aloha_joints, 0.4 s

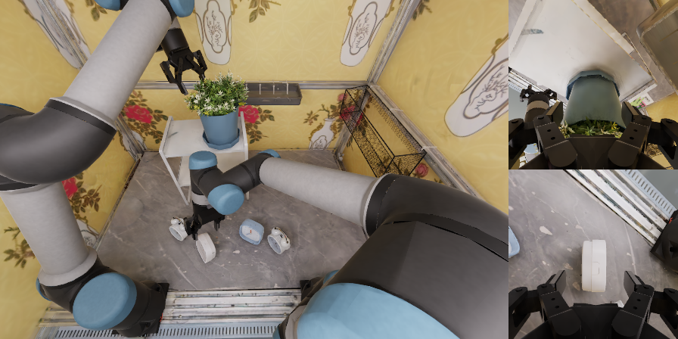R joints -143 -88 119 -110 -74 -180, 202 97 147, -32 10 -94, -54 80 27, 69. L joints -202 -67 43 -56 -114 -66, 555 121 493, -30 -32 -90, 73 -69 0, 70. Camera -65 -63 799, 65 -2 -76, -2 -100 1
[-3.517, -1.168, 0.745, -0.970, -1.993, -1.152, 0.82, -2.502, -1.529, 2.080, -1.918, -1.298, -3.150, 0.82]

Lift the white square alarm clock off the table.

[-3.517, -1.168, 0.745, -0.970, -1.993, -1.152, 0.82, -2.491, -1.505, 2.126, -1.993, -1.294, -3.129, 0.76]
